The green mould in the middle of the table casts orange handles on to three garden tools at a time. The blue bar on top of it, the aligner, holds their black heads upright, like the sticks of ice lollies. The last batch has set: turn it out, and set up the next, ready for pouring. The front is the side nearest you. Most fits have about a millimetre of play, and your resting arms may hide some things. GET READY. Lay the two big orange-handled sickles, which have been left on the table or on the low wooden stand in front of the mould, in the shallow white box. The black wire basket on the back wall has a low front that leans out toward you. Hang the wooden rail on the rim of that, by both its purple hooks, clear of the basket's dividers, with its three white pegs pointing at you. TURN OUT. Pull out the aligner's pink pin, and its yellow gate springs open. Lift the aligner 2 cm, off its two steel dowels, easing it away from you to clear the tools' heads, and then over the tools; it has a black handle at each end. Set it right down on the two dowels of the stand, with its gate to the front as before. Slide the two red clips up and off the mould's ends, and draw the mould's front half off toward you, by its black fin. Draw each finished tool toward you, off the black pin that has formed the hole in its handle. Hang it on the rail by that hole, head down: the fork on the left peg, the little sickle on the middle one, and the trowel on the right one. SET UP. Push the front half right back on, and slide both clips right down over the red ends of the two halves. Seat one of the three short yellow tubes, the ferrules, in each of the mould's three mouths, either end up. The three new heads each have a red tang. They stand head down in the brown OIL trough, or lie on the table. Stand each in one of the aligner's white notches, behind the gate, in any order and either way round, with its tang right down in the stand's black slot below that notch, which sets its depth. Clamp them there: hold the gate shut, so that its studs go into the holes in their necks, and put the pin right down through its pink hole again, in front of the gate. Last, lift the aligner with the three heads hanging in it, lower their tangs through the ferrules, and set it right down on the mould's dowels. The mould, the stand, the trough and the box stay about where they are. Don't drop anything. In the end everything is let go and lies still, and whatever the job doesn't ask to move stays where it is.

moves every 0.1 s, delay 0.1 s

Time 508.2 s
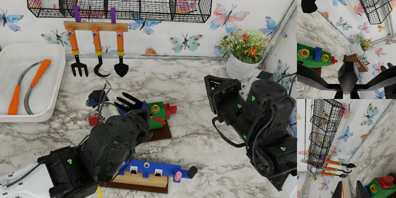C553 R551606348473528592543589486023 L510616328541534585562422501012

R533535510489498470500 L485513476506499530490
R534534510489498470500 L484512476506499530490
R534532509489498470500 L483512476506499530490
R535531509489499471500 L482512476506499530490
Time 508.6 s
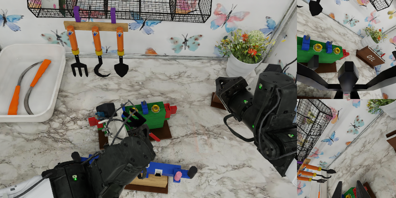C553 R562612352483539590565573480023 L510621320535541585580440496012

R536530509489499471500 L482512477506499530490
R538530509490500471500 L482511478506498530490
R539529509490501471500 L483511478507498530490
R540529509490501471500 L485511479507499531490
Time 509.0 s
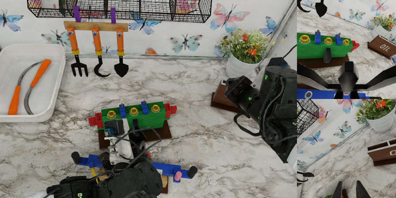C553 R572617355493547588582553478023 L508626311526546585592463492012

R541527510490501471500 L486511481507499529490
R542526510490502471500 L486511484507499528490
R542525510491502471500 L487512493507498522490
R542524510492502471500 L489513501506497516490
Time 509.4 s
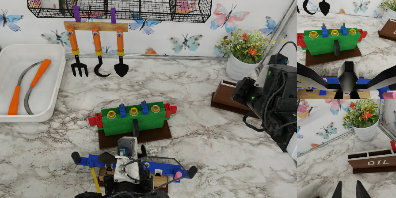C553 R583622359507552585592529475023 L507633304517549586598487488012

R543521511493502471500 L491513507506497510490
R544520512493502471500 L493514509505498507490
R532515509495502479500 L493509508505498506490
R530513508495502480500 L494502507505498504490
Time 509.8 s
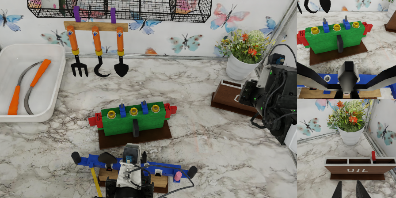C553 R594627362521553582596502474023 L506639304513549586599496488012

R528511508496502482500 L495496505504498503490
R529513508496502482500 L494495504504498503490
R523513505496503487500 L493495504504498504490
R520512504496502489500 L493495504504498504490
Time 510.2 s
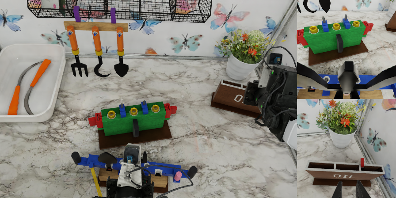C553 R600629365530551581596486474023 L506640305513549586599495488012

R518512503496502490500 L493495504504498504490
R519513503496503490500 L493496504504498504490
R518515502496503491500 L492496504504498504490
R517514502496503492500 L492496504504498504490
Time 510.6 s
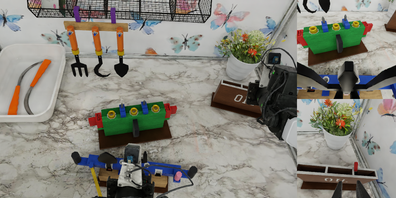C553 R604629366534548581594477474023 L507640305513549586599495488012

R517514501496503493500 L492496504504498504490
R517516501495503493500 L492496504504498504490
R514516500496503494500 L492495504504497504490
R511515499496502496500 L492496504503497504490
